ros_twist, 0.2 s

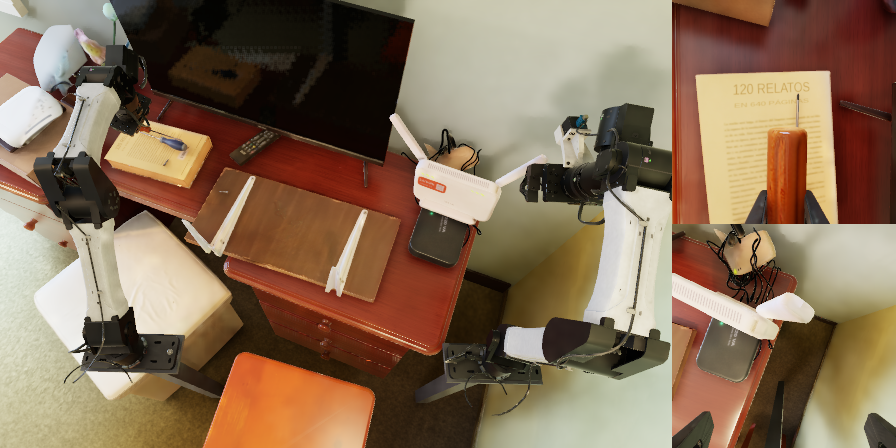R 272 -445 308, 45 1 -89, -1 -100 -2, 95. L 539 481 145, 33 31 -89, 92 -32 22, 23. Camera -163 -42 962, 47 0 -88, 3 -100 1

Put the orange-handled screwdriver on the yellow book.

right_twist: {linear: {x: 0.000, y: 0.000, z: 0.000}, angular: {x: 0.00, y: 0.00, z: 0.00}}
right_gripper: {position: 0.095}
left_twist: {linear: {x: 0.045, y: 0.075, z: -0.083}, angular: {x: 0.01, y: -0.05, z: 0.27}}
left_gripper: {position: 0.000}
